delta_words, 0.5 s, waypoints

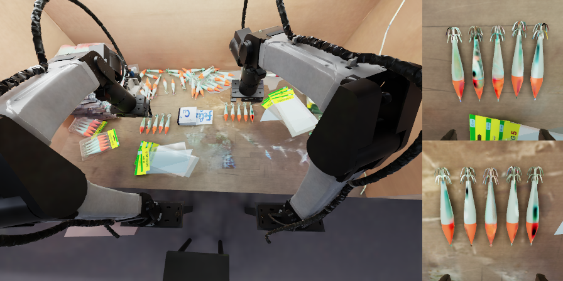R 102 453 355, 1 99 16, 100 -1 -6, 60. L -271 447 303, 1 98 19, 100 0 -5, 60. Camera 568, -4 91 40, 100 4 0

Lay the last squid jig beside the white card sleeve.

R right 1 up 6 tipaway 1 open 1 L right 0
